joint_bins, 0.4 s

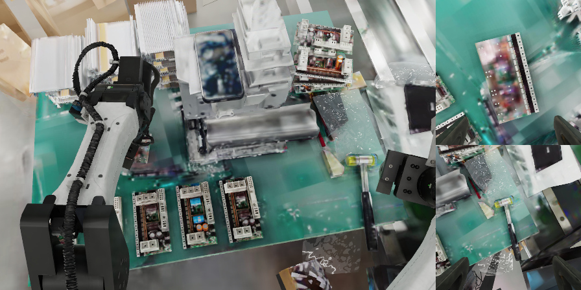R joints -55 74 77 -68 -14 -27, 199 -371 240, 44 -21 -87, -43 -90 1, 93. L joints -10 112 91 -57 -19 -72, 417 132 103, 23 28 -93, 88 -47 8, 93. Camera 62 -15 802, 40 -7 -91, -16 -99 0

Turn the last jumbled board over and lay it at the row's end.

128 128 128 128 128 128 255 135 150 152 117 129 113 254
